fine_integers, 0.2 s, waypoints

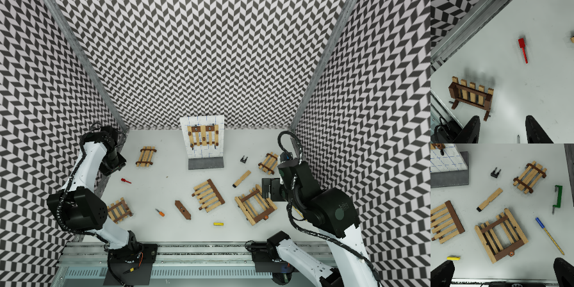R 163 -269 326, 64 2 -77, 1 -100 -2, 92. L 296 412 190, 0 30 -95, 78 -60 -18, 42. Camera -113 -59 887, 63 1 -77, 0 -100 -1
16301,-26915,32649,-29356,-9,-10524,9160,29576,41241,18978,-25801,-12404,-1958,4197

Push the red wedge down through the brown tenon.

16290,-26930,32664,-29355,-8,-10533,9160,34202,44650,14441,-25856,-17470,-646,4204
